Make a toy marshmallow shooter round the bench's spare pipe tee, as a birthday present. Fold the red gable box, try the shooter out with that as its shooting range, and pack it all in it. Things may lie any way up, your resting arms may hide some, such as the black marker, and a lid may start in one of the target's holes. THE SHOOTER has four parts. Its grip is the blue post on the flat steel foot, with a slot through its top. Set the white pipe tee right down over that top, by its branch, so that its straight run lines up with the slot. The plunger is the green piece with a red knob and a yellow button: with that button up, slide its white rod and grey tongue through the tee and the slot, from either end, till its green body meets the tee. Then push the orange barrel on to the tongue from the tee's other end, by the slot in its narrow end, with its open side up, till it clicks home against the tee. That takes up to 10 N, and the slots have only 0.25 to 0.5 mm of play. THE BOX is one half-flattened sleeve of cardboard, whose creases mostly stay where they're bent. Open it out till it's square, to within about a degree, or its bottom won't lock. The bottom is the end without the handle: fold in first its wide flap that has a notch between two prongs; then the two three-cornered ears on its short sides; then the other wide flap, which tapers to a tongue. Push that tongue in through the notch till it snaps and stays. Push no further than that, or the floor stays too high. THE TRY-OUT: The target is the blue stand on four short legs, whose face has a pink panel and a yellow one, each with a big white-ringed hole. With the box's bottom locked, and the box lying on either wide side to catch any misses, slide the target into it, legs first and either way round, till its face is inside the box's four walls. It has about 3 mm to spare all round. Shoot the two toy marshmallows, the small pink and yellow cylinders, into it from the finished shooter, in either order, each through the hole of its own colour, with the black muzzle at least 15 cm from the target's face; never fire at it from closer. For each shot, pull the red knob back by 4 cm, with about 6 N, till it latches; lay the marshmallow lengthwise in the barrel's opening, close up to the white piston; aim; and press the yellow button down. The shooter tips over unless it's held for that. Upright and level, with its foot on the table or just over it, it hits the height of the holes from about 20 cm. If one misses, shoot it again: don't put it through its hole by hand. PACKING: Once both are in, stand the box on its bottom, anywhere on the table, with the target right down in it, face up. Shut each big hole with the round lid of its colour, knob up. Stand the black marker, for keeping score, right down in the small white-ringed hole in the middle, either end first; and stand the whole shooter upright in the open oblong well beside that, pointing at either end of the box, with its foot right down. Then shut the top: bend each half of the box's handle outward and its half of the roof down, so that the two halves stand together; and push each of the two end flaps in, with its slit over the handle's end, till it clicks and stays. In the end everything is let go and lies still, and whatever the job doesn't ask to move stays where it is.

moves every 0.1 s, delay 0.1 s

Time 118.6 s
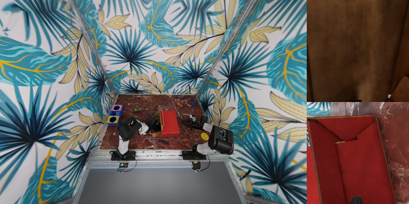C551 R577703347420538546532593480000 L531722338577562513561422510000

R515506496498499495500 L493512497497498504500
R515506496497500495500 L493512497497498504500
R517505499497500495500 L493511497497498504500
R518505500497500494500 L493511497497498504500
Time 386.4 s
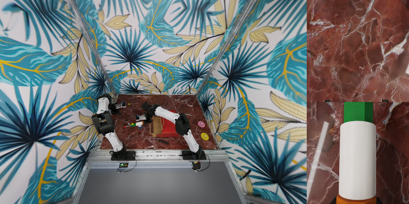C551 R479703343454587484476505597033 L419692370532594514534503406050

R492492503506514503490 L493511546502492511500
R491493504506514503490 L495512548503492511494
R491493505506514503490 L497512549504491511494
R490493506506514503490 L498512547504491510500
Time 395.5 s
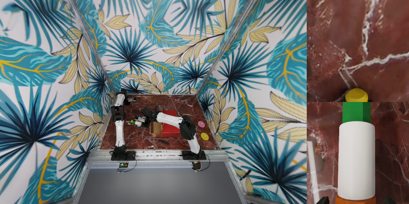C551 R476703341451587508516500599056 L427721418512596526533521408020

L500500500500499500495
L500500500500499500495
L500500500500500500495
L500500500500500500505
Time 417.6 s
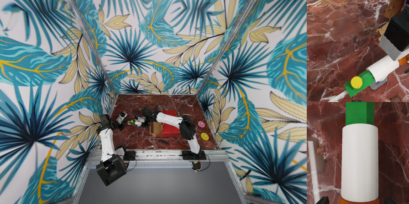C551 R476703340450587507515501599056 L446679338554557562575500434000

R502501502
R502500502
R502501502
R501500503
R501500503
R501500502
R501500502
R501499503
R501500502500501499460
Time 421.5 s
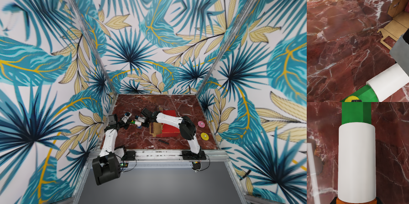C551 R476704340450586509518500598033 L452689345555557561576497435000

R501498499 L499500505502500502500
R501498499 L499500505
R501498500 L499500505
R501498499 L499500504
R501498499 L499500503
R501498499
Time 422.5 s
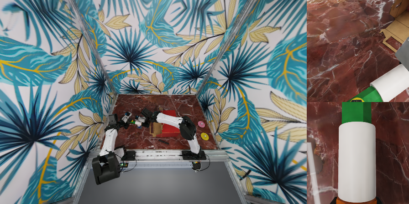C551 R476704340451587509519500598033 L452689346554557562576499435000

R499498500
R499498500
R499498500
R499498500 L500504500
R499498500 L499508501
R499498500 L499508500
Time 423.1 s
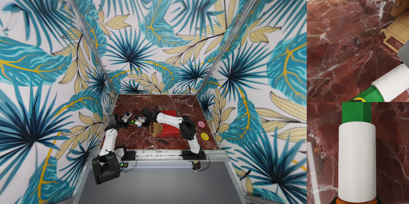C551 R477704340451587509519500598033 L452689346554557562576500435000

R499498500 L500509500
R499498500 L499508500
R499498500 L499508500
R499498501 L499509500
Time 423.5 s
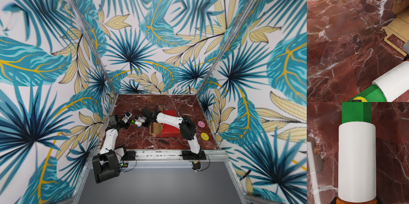C551 R477704340451587509519500598033 L452692346554557562576499435000

L499509500
L499511499
L499511498
L500510497
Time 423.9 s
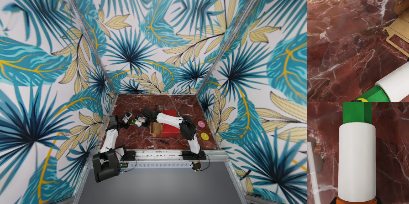C551 R477703340451587510519500598033 L452693347554556563576501435000

L500508496
L499506496
L499506496
L500506496
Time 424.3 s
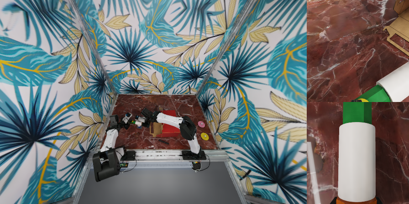C551 R477703340451587509519500598033 L452694347554556563576501435000

L500506496
L500506496
L499506496
L499506496
L499506496
R498499500 L500506496
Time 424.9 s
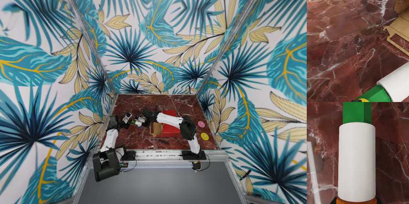C551 R477703340452587509519500598033 L452694347554556563576501435000

R498500500 L500506496
R498500501 L500497496
R498500501 L500491496
R498501501 L500486496
R498501501 L500486497
R498501501 L500487497
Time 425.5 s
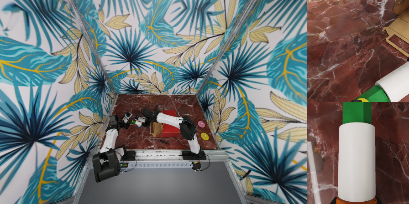C551 R477703340452587509519500598033 L452692347554556563576500435000

R498501501 L500486498
R498501500 L499483500
R498501500 L499481501
R498501501 L499481501503500501500
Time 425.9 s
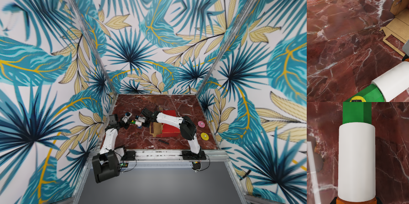C551 R477703340452587509519500598033 L452691346555557561576498435000

R498501501 L499481501
R498501501 L499483501
R498501500 L499486501
R498501500 L499489501
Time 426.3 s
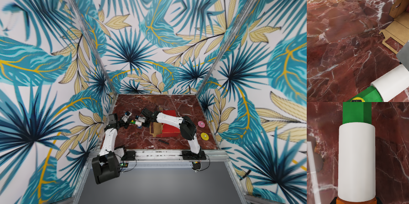C551 R477703340452587509519500598033 L452688346554557561576498435000

R498501501 L499490501
R498501501 L499490501
R498501501 L499489502
R498501501 L499489502
R498501500 L499489502
R498501501 L499489502
R498501501 L499489502
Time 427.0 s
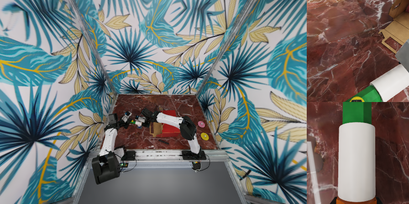C551 R477703340452587509519500598033 L452688346554557561576498435000

R498501501 L499491502
R498501501 L499495501
R498501500
R498500500
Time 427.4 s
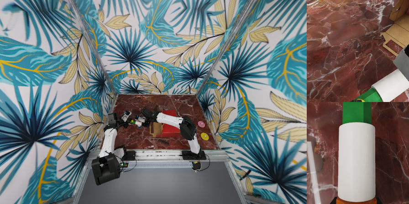C551 R477703340452587509519500598033 L452686346554556563576500435000

hold
L490494494
L481488489
L478483486
L485484484500504499500
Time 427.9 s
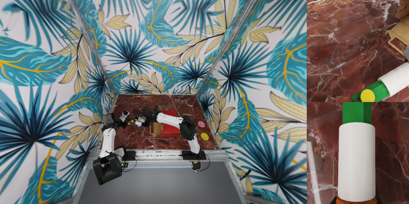C551 R477703340452587509519500598033 L446683345550557565579501438000

L493490483499506498500
L500497486498506497500
L502499487498506497500
L501498489498505496500
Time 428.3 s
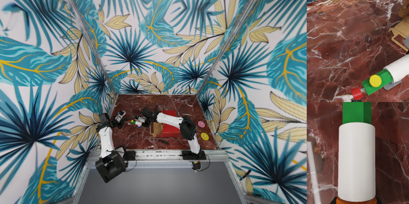C551 R477703340452587509519500598033 L441679342550558565578503438000

L498496491499504497500
L499495492500504496500
L501496493500504496500
L501496493500503496500
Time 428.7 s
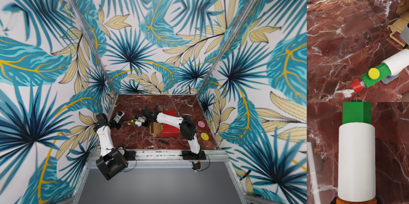C551 R477703340451587510519500598033 L438678340550558564577503437000

L500495493500503496500
L501496495500503496500
L503498497500503496500
L506499497500503496500
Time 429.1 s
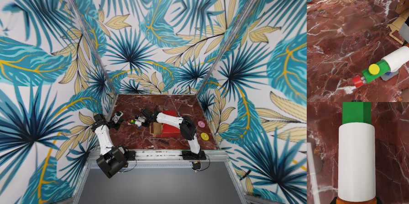C551 R476703340451587510519500598033 L437677339550559564577503436000

L506499498500502496500
L505499499500502496500
L505499499500502496500
L505499499500501496500
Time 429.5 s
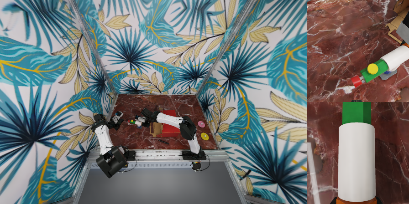C551 R476703340451587510519500598033 L437677338551559563576503435000

L504499499500501496500
L504499499500501496500
L504499499500501496500
L505499499500501496500
L504499499500501496500
L504499499500501496500
L504499499500501496500
L503499500500501496500
L503500500500501497500
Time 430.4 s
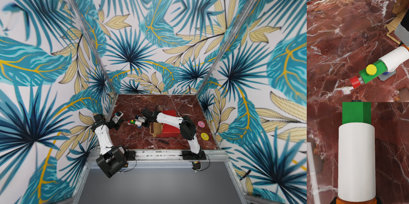C551 R476703340451587510519500598033 L437676338552558563576502435000

L503500500500501497500
L503500500
L503500500
L502500500
L503500500
L503500500
L503500500
L503500500
R500488501 L503500500
R500476502500501500490 L502500500
R501462509502504502490
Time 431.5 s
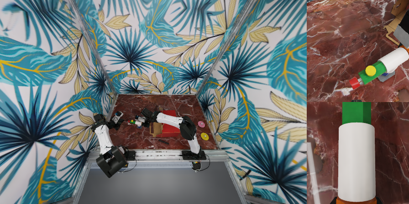C551 R477703340451587509519500598033 L438676338553557563576501435000

R500450517505507504490
R500446523508509506490
R505441527509511507490
R509437529510512507490
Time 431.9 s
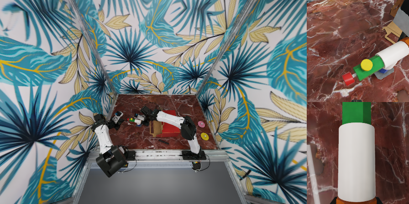C551 R475696342451586512521498598033 L438676338554557562576501435000

R512430530511513508490
R515424532512513509490
R512434524510511509490
R514434524510511509490
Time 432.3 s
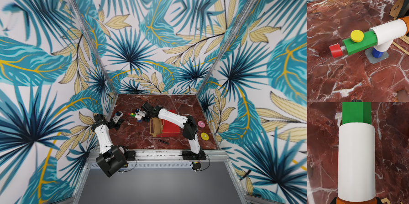C551 R478686350450584522530493595033 L438676338554557562576500434000

R517436523510511508490
R514442520509510507490
R519437523510511508490
R523433525510511509490
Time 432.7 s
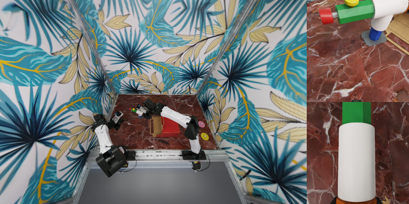C551 R480679355449581529537490592033 L438676338554557562576500434000

R528429528511512510490
R523435523511511510490
R526436523511511509490 L515502495501504498506
R530438524510511509490 L529503491503509496506
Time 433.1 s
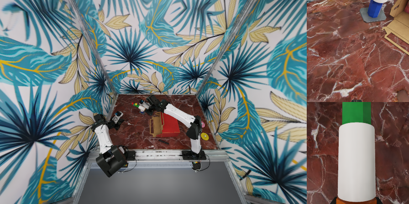C551 R486670361449578536544488589033 L438676338554557562576500434000

R533436525510511509490 L542505487504512494506
R528441520510510508490 L535504489503510495505
R531442520510510508490 L534503490504509494524
R535444521510510508490 L536503491504510493524
